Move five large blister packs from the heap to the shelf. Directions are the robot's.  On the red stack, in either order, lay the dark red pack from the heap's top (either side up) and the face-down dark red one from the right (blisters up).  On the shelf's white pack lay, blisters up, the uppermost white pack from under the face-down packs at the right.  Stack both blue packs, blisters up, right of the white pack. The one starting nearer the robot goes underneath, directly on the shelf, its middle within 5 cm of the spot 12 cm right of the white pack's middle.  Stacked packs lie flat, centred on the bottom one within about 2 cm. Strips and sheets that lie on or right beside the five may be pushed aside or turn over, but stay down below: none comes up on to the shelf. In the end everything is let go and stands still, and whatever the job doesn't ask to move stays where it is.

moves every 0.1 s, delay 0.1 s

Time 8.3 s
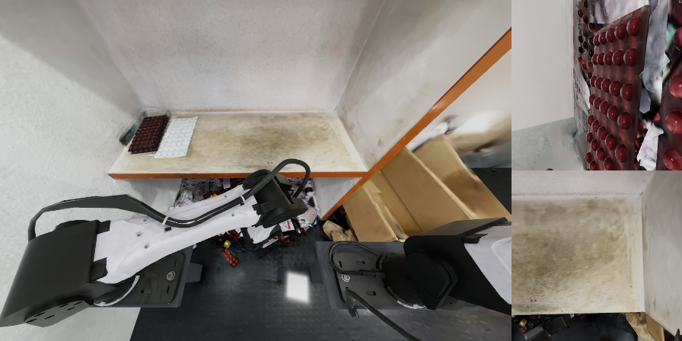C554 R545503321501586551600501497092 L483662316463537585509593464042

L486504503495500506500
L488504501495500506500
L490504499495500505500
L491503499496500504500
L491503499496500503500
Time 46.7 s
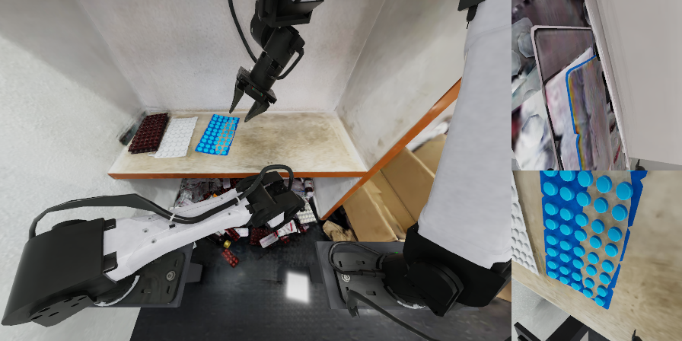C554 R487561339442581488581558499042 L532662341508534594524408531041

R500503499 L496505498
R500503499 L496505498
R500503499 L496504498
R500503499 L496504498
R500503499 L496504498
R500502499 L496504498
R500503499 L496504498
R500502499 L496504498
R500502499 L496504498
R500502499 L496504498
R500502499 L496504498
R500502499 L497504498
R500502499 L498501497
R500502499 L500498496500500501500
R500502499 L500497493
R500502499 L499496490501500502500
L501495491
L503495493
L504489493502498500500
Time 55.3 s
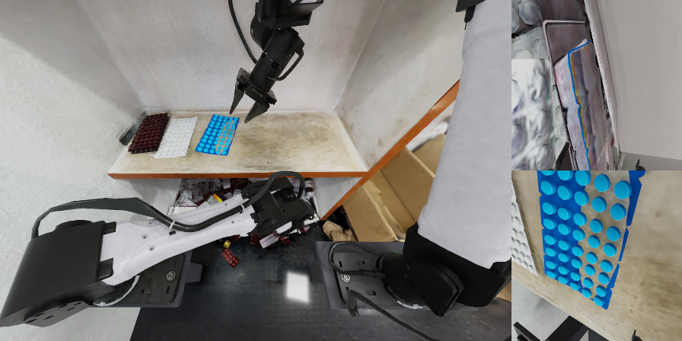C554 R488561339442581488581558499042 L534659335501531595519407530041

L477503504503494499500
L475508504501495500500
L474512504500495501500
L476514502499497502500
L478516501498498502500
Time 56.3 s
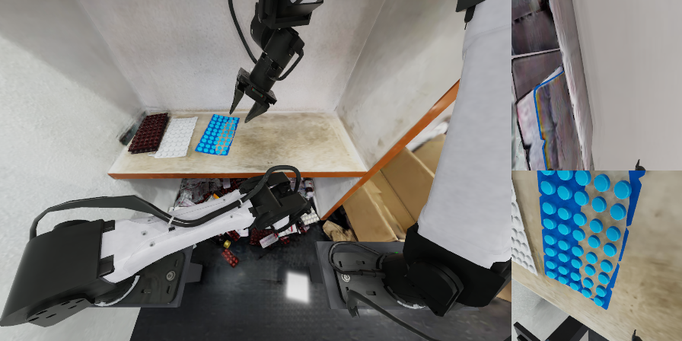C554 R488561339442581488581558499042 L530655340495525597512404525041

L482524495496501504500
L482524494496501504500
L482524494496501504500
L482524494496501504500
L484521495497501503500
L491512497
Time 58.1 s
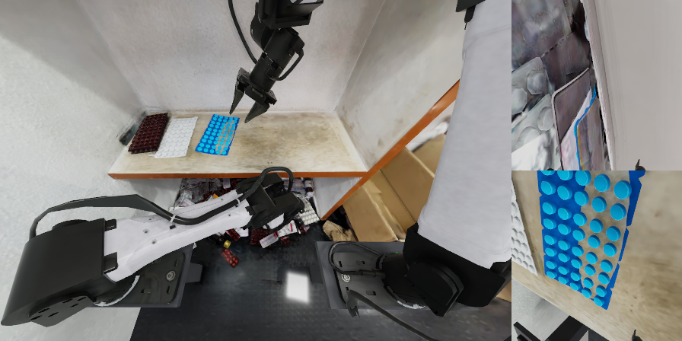C554 R488561339442581488581558499042 L525662341495529596515406530041

L498500505501497501500
L496499502501497501500
L494500501501497501500
L495500501501497501500
L495500501501497501500
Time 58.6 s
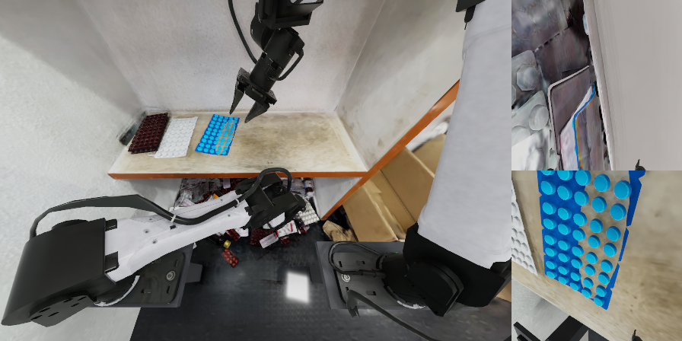C554 R488561339442581488581558499042 L526662343494529596514406529041

L495500501
L495500501
L495500500
L497500500
L498501500
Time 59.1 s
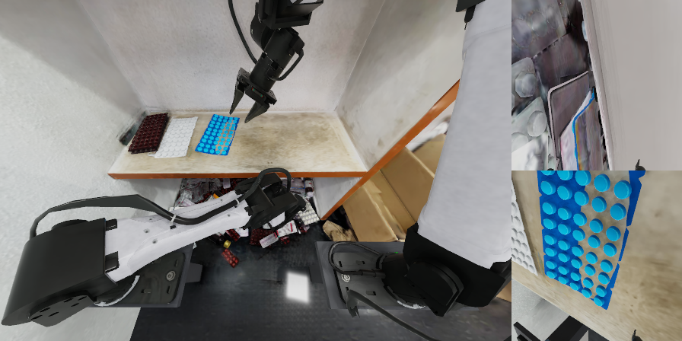C554 R488561339442581488581558499042 L525662343492528596515405529041

hold
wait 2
L500499497
L501498494500500502500
L501497491
L501496489501500503500
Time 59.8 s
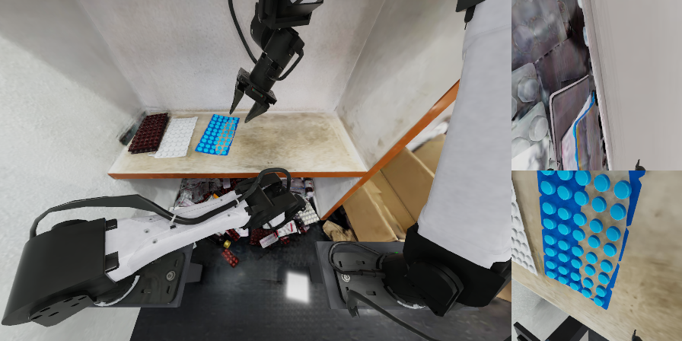C554 R488561339442581488581558499042 L525661343490527596514405529041

L502496490501501503500
L504497491500502503500
L509490492499503504500
L514483491499504505500
L521478494499505505500
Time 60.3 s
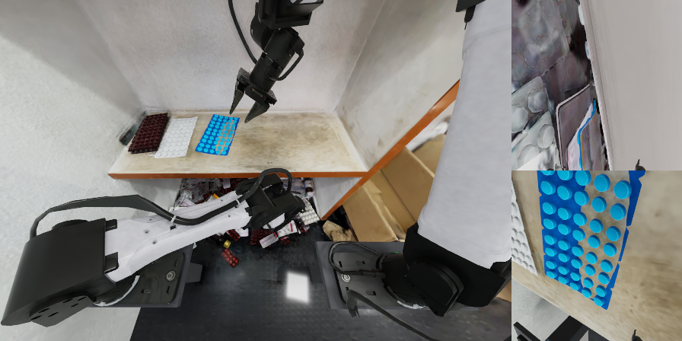C554 R488561339442581488581558499042 L522661341488526596516405528041

L529473499499506503500
L536470505499506500500
L542468510499506498500
L546471513499506496500
L548474516499507494500
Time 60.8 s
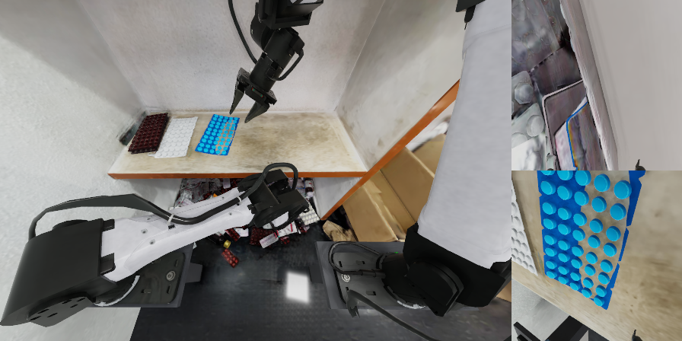C554 R488561339442581488581558499042 L525659341487529595524408531041

L548477518499507492500
L546482519498508492500
L542488518497508492500
L535496518496508494500
L521502511496507496500
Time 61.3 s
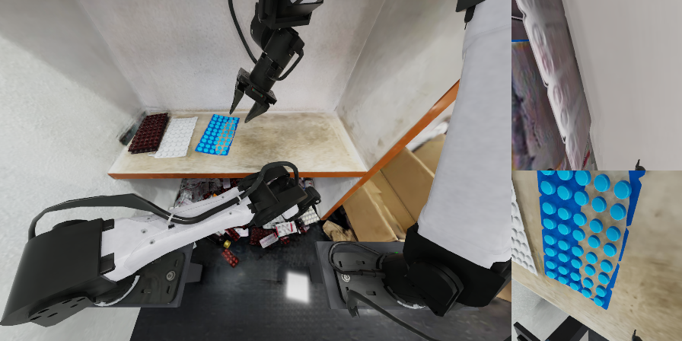C554 R488561339442581488581558499042 L539654348495532595518407532041

L510506503497506499500
L506510498496506500500
L507511498496506499500
L508511499495506499500
L508511499495505499500
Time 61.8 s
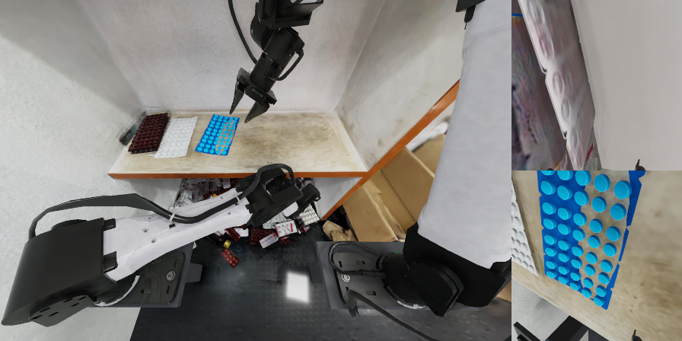C554 R488561339442581488581558499042 L541657349499535593518408535041

L507511498494505498500
L507510497494505498500
L506511496493504498500
L506514494492504499500
L506512494493504498500
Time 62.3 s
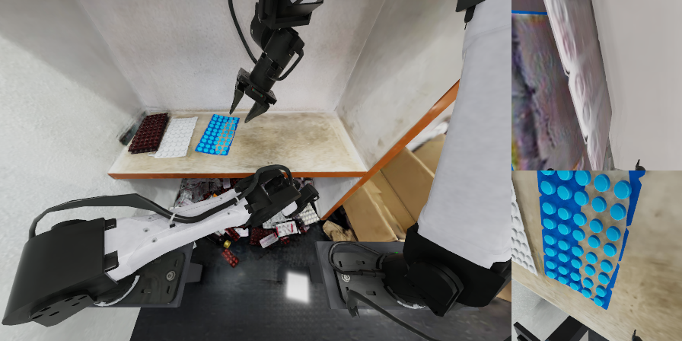C554 R488561339442581488581558499042 L540660349500540592519410539041

L505511494494505498500
L505511494495505498500
L504511494495505499500
L503512488496505500500
L503512484497506500500
L502512479497506500500
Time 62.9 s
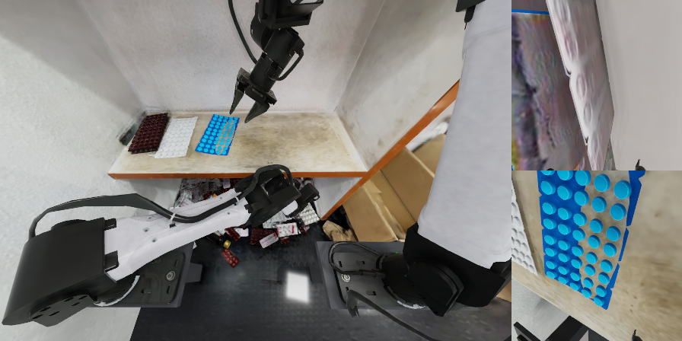C554 R488561339442581488581558499042 L540660349500540592517410540041

L500512477498505502500
L501511474497505504500
L502510472497506505500
L501510471497506505500
L501509473497506505500
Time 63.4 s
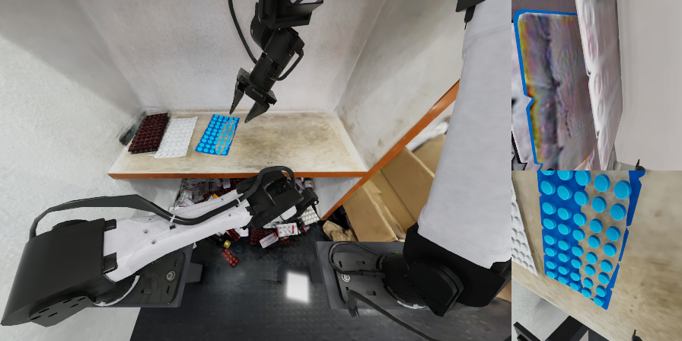C554 R488561339442581488581558498042 L540661345501538592517409538041

L501508473497506504500
L504501478499505502500
L507497480499505501500
L508497481499506502500
L509497482499506501500
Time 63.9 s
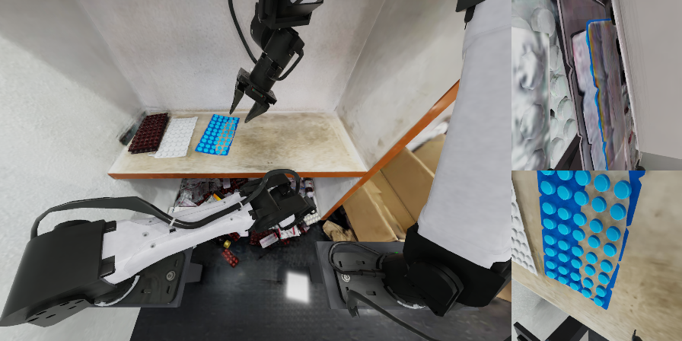C554 R488561339442581488581558498042 L537664338503541591523411539041

L509496484499506501500
L509496484498506501500
L509497483498506501500
L510497486498506501500
L511497488498505501500
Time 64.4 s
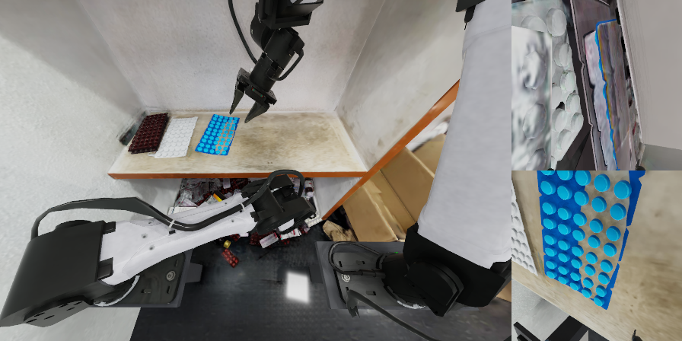C554 R488561339442581488581558498042 L536664334504541591524411538041

L511497490498505501500
L511496491499505500500
L511496491499505500500
L511497491498505501500
L511497493498504500500
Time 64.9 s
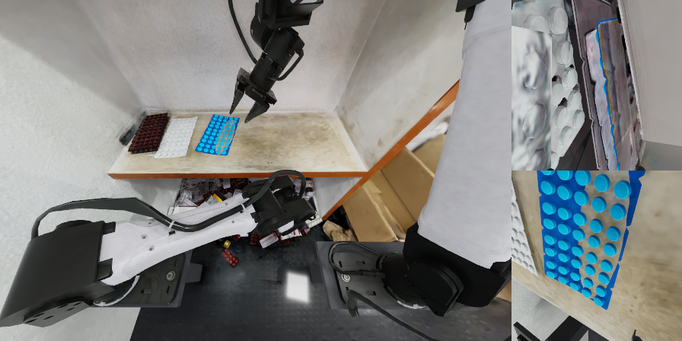C554 R488561339442581488581558498042 L536664333505541591525411538041

L510496497499503500500
L508496500
L505496501
L504495502
L503495502
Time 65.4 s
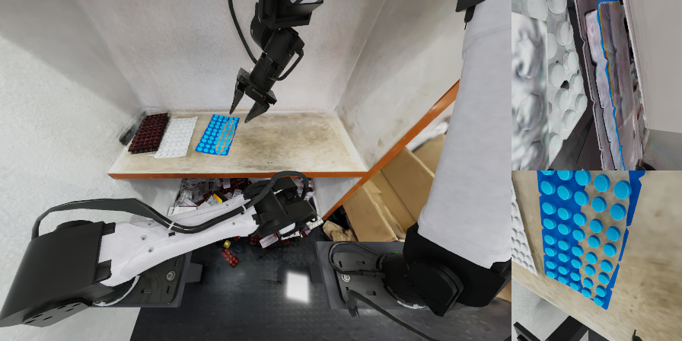C554 R488561339442581488581558498042 L538664331508543590527412539041

L502495502
L501496502
L501496502
L501496502
L501496502
L501496502
L500497502
L500497502
L500497502
L500498502
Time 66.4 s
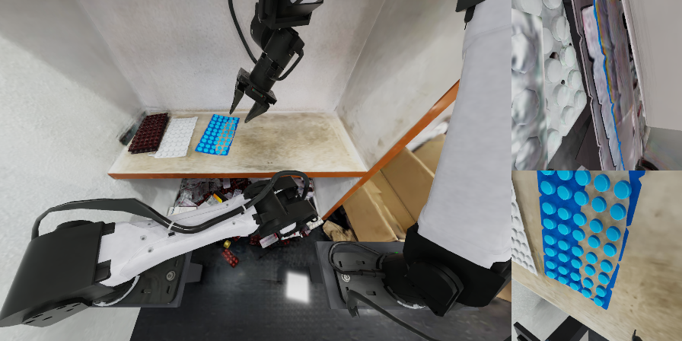C554 R488561339442581488581558498042 L539664331509543590527412539041

L500498502
hold
hold
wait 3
L502495503500501500495
L502491506499501501495
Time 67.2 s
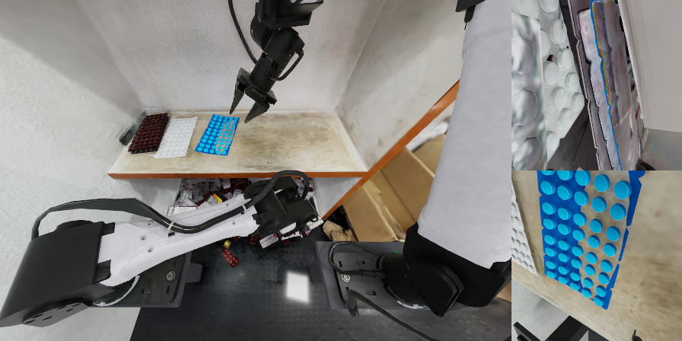C554 R488561339442581488581558498042 L538664331508542590527412539040

L505492509497504499494
L509495509494506497494
L508503509492508495494
L508510507490509494495
L505511503492507496500
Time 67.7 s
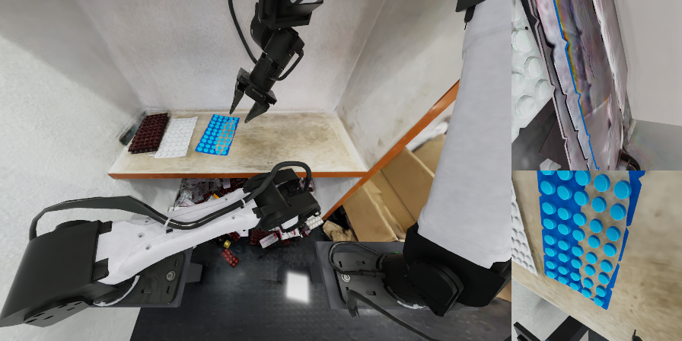C554 R488561339442581488581558498042 L543660334514545588525412540030

L505513501493506497500
L505512502494505497500
L504513503494505496500
L501516504495503498500
L497519502495503500500
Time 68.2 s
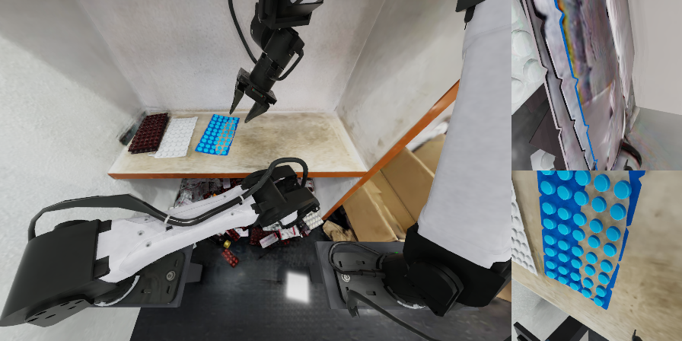C554 R488561339442581488581558498042 L546661336521549585523413544028

L494523500496502501500
L487528497496501503500
L483530495496501504500
L481529494496501505500
L481527494496501504500
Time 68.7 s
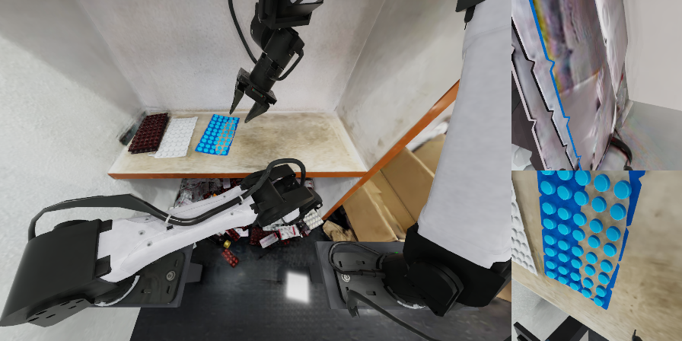C554 R488561339442581488581558498042 L550660338523548584521413544028

L482525495496501504500
L483524495496501504500
L485521495497501503500
L491513497498501502500
L498504499
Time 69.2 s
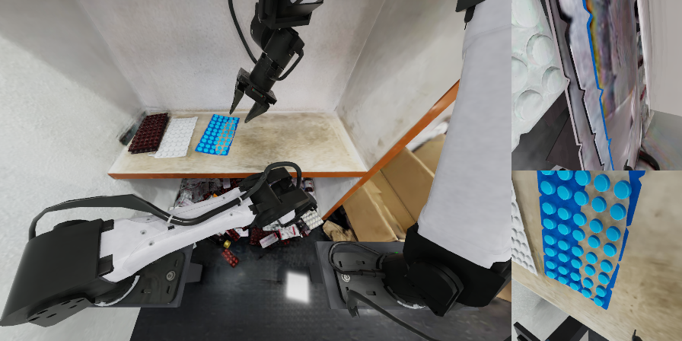C554 R488561339442581488581558498042 L545666336522552583524415547028

L502498501
L503497501
L502497501
L502497501
L502497501
L502497501
L502497501
L501498501
L501498501
L501498501
L501499504
L502500507499500499500
L501501509
L499505508498501500500
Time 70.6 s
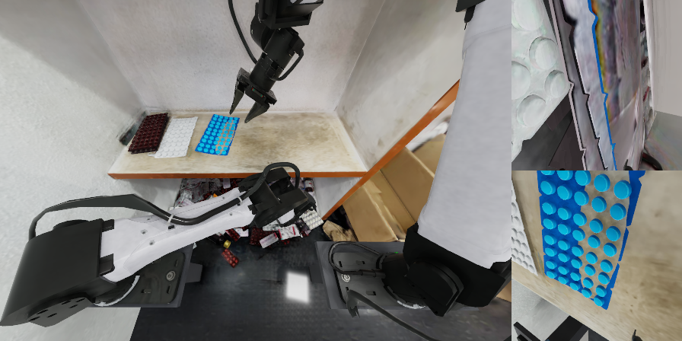C554 R488561339442581488581558498042 L546666338523551583523415547028

L497509506497501501500
L496511505497501502500
L494514504497500503500
L492516503497499504500
L492516499498500504500
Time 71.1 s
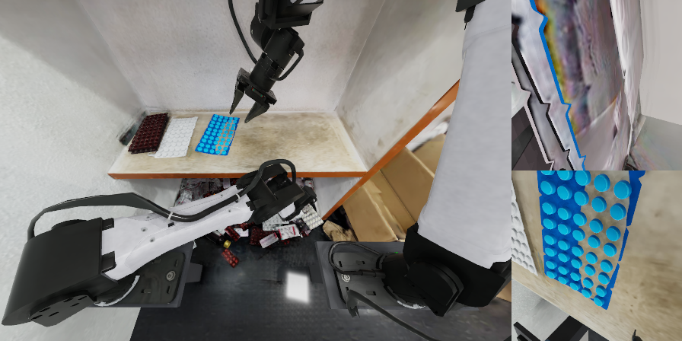C554 R488561339442581488581558498042 L548665343523552582521415547028

L491514497498500503500
L490517495497500504500
L490519494495499504500
L489518494496499504500
L489517494496499503500
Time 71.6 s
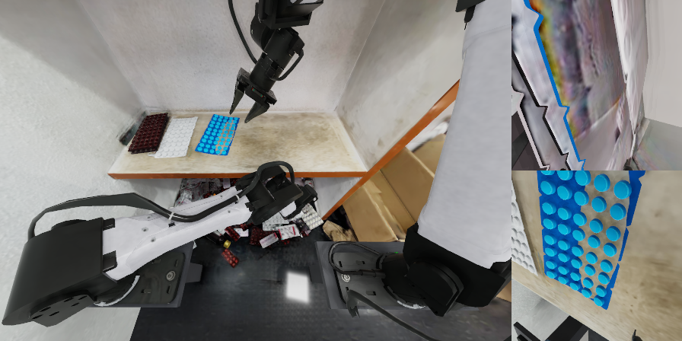C554 R488561339442581488581558498042 L549665344522553582523415548028

L488517494497500502500
L488516494497499502500
L488516490497500503500
L488516487498500503500
L488515484498500504500
L487516480498500504500
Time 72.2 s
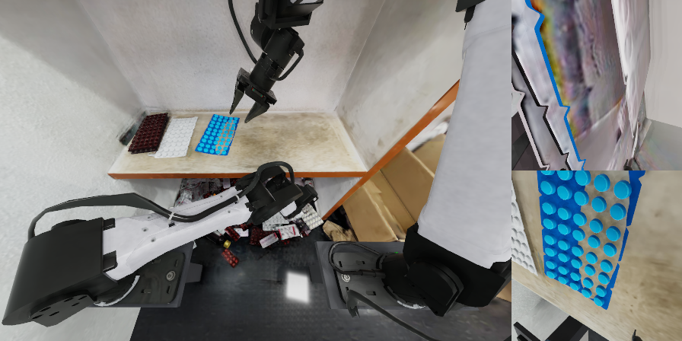C554 R488561339442581488581558498042 L549666344522553582523416549028

L486516479498500505500
L488515477498501506500
L490514475498502506500
L491514474497503506500
L492514474496504506500
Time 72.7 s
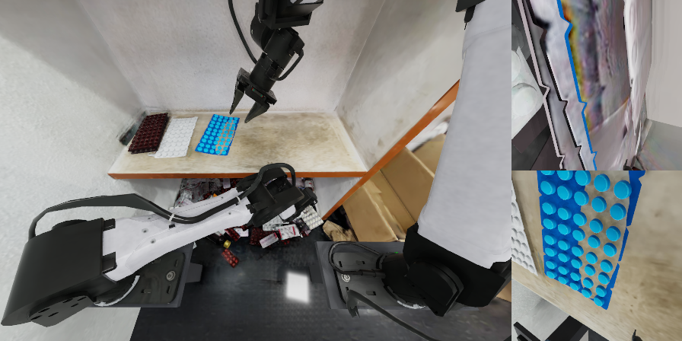C554 R488561339442581488581558498042 L546667341520552583524415547028

L497508478498503504500
L497508481497503503500
L498508480497504503500
L498508479497504503500
L499508479497504503500
